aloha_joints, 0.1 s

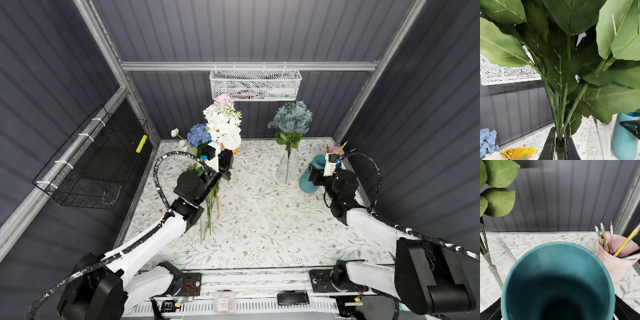R joints 1 75 30 31 1 0, 403 -299 178, 97 0 -24, 0 -100 -1, 77. L joints -29 71 41 43 5 -1, 348 86 351, 80 -56 23, -58 -82 0, 8. Camera -51 59 790, 63 -1 -78, -2 -100 0
[-0.512, 1.233, 0.718, 0.745, 0.093, -0.025, 0.08, 0.014, 1.305, 0.516, 0.546, 0.019, -0.006, 0.82]

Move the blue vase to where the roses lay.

[-0.512, 1.230, 0.727, 0.747, 0.095, -0.022, 0.00, 0.018, 1.265, 0.559, 0.517, 0.025, -0.016, 0.38]
